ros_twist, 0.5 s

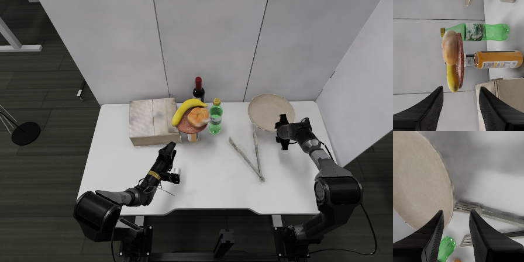R 410 -282 160, 49 2 -87, -87 -4 -50, 32. L 306 164 203, 91 -41 -12, -10 6 -99, 45. Camera -133 43 1054, 52 3 -85, 2 -100 -2

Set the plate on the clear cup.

right_twist: {linear: {x: -0.043, y: -0.003, z: 0.024}, angular: {x: 0.00, y: 0.00, z: 0.00}}
right_gripper: {position: 0.032}
left_twist: {linear: {x: -0.002, y: 0.000, z: 0.001}, angular: {x: 0.01, y: 0.00, z: 0.00}}
left_gripper: {position: 0.046}
